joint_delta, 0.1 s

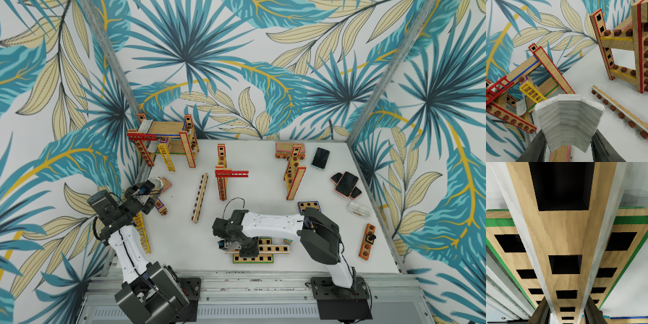R joints 70 121 90 -73 6 -18, 131 10 38, 0 -25 -97, 100 -1 0, 31. L joints 43 60 38 -10 64 58, 298 373 235, 88 -40 -25, -47 -75 -47, 43. Camera -114 65 896, 62 -2 -78, -1 -100 2

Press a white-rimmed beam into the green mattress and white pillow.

R501495499496500501469 L500500500500500500457
